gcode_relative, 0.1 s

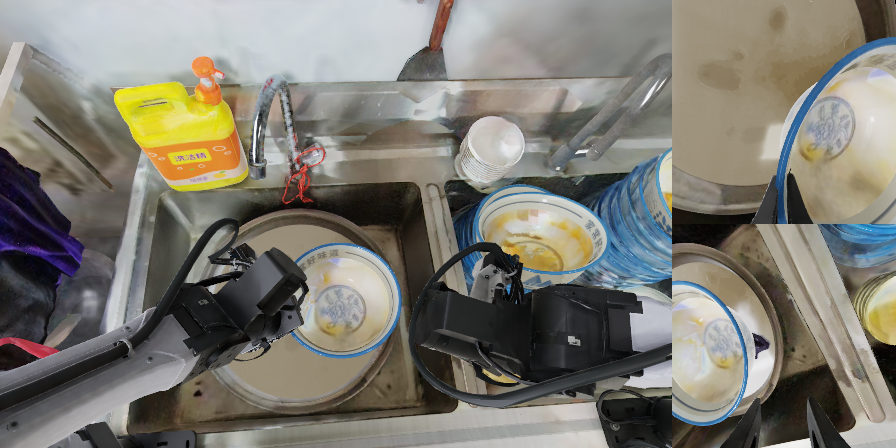R 146 -64 284, 26 9 -96, -47 -86 -20, 31. L 189 170 214, 22 -29 -93, 31 -88 34, 5. Camera 64 119 846, 41 -6 -91, -6 -100 4

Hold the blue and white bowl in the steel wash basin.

T1 G91 G1 X1.2 Y-3.5 Z3.7 A-0.2 B0.1 C-0.8 S32.0
T2 G91 G1 X5.1 Y12.5 Z-3.5 A0.7 B-0.3 C0.2 S0.0
